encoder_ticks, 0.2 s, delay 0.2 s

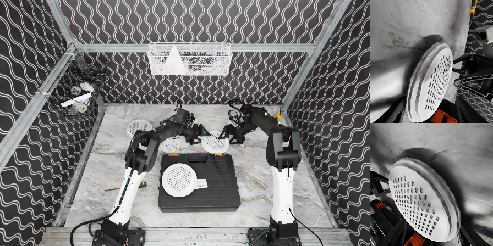R joints 5 135 108 -60 -36 7, 456 -169 34, 0 59 -81, -2 -81 -59, 69. L joints -25 143 109 -19 50 -44, 468 -56 40, 2 -85 -53, 1 -52 85, 70. Camera -123 48 879, 64 0 -77, 0 -100 0
2103,3587,3282,1370,1640,2128,69,1760,3679,3292,1828,2613,1545,70

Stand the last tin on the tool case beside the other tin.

2062,3611,3270,1372,1509,2071,70,1744,3693,3307,1832,2626,1532,70
